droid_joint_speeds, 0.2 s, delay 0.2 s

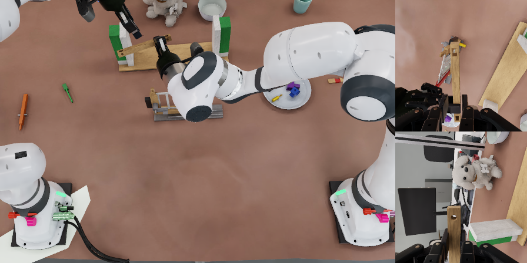R joints 48 24 18 -107 -113 132 -142, 440 128 291, 89 34 -29, -27 -12 -96, 18. L joints 12 -5 -40 -116 -28 111 -129, 440 190 343, -15 -35 -92, 90 34 -28, 24. Camera -298 -1 1232, 41 1 -91, -1 -100 -1

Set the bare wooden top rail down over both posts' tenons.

[0.00, 0.00, -0.01, 0.00, 0.00, 0.00, 0.00, 1.00, -0.03, 0.04, -0.06, -0.15, -0.02, 0.20, 0.01, 0.73]
